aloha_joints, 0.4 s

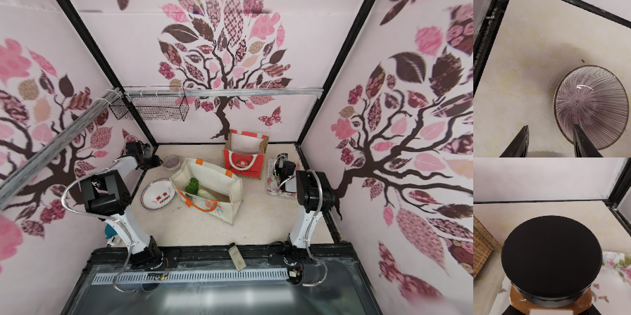R joints -6 114 46 44 -1 -1, 490 -358 59, 90 -9 -42, -9 -100 1, 42. L joints 18 116 87 -27 13 -1, 496 432 94, 58 -4 -81, 20 -96 19, 43. Camera -57 -59 799, 64 -2 -77, -3 -100 0
[0.311, 2.032, 1.515, -0.473, 0.232, -0.017, 0.44, -0.105, 1.994, 0.797, 0.761, -0.009, -0.011, 0.44]

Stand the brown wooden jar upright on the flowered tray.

[0.303, 2.059, 1.529, -0.447, 0.238, -0.044, 0.46, -0.095, 2.005, 0.788, 0.895, -0.003, 0.004, 0.00]
